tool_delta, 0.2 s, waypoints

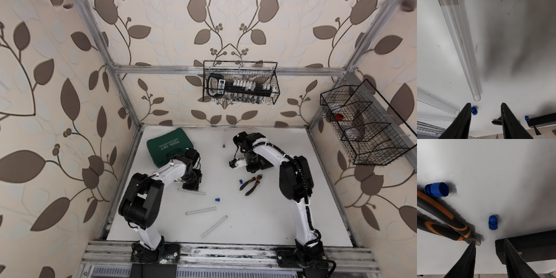R 226 870 493, 20 98 2, -3 -1 100, 36. L -66 864 392, 28 96 3, 24 -10 96, 39. Camera 918, -1 78 63, 100 1 0

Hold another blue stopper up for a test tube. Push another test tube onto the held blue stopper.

R503506508499497496499 L507483511509505491501
